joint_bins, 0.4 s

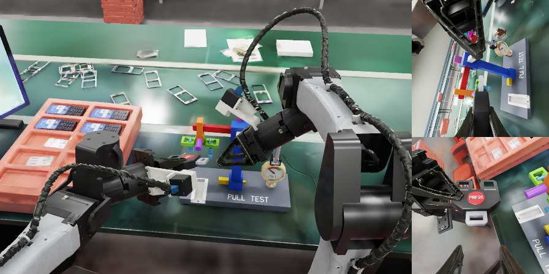R joints 7 90 80 -77 -52 -55, 264 -32 234, -6 79 -61, 88 -24 -40, 43. L joints -13 36 24 -6 30 74, 241 58 225, 69 -67 -26, -47 -14 -87, 18. Camera -262 -45 730, 76 8 -64, 10 -99 0

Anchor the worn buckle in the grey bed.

112 91 68 180 132 152 120 129 134 134 123 131 92 0
